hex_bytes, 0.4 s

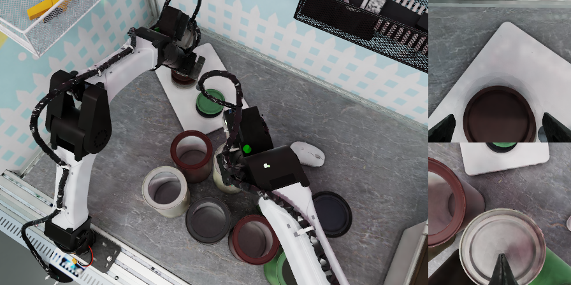R 60 605 194, -10 93 35, 96 0 29, 0. L -79 704 545, 21 86 45, 90 1 -44, 99. Camera 762, 1 93 37, 100 -2 0

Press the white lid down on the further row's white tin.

8828067CB8098617F2FFF7FA800805800800800002
